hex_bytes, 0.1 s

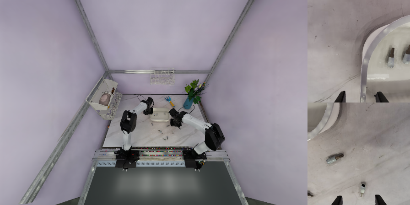R 210 827 381, -2 99 16, 100 3 -8, 37. L -47 849 527, 11 98 17, 99 -11 0, 37. Camera 919, 0 77 63, 100 0 0

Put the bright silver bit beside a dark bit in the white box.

7608248327DF8038249688047FF7E080080080096F
